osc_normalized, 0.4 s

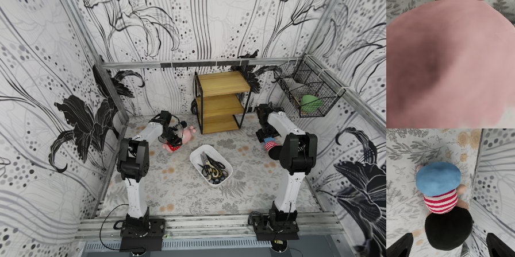R 405 -394 134, 5 -50 -87, 6 -86 50, 89. L 443 158 93, 25 -37 -89, -84 -55 0, 65. Camera -128 55 874, 65 0 -76, -2 -100 -3

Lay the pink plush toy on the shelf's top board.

[0.000, 0.000, 0.000, 0.000, 0.000, 0.000, -1.00, 0.082, -0.201, -0.138, 0.276, 0.176, 0.076, -0.34]
